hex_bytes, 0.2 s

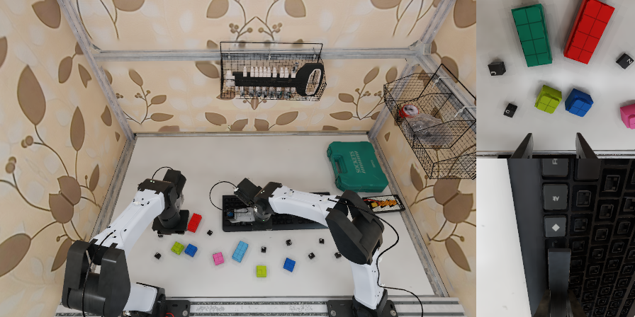R 68 869 412, -1 98 21, -3 -21 98, 14. L -210 801 341, 0 100 -2, 100 0 -1, 36. Camera 905, -1 78 63, 100 1 0

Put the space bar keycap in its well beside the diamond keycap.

7FE805832800800800EB18008008008008008009E7
